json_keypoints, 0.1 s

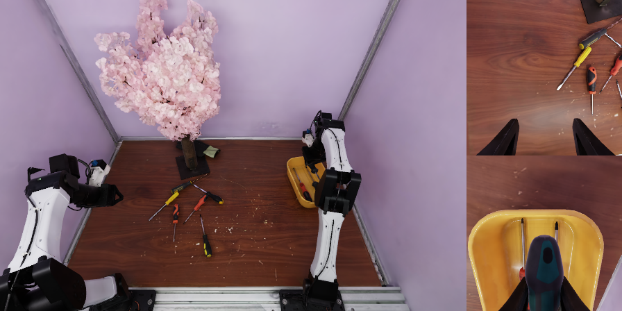R 501 -389 107, 17 1 -99, 17 -99 2, 28. L 273 363 191, 42 -16 -89, -1 -98 18, 55. Camera -125 -54 860, 66 0 -75, 0 -100 0
{"right": {"points": [480.5, -389.6, 224.8, 496.6, -365.2, 106.0, 504.5, -412.1, 107.0]}, "left": {"points": [223.3, 382.3, 298.3, 273.0, 325.5, 197.7, 274.0, 399.5, 184.5]}}

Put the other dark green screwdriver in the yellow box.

{"right": {"points": [478.6, -387.9, 225.8, 495.5, -373.4, 107.5, 499.5, -393.0, 107.3]}, "left": {"points": [223.4, 382.3, 298.3, 272.9, 325.2, 197.7, 273.9, 400.0, 184.4]}}
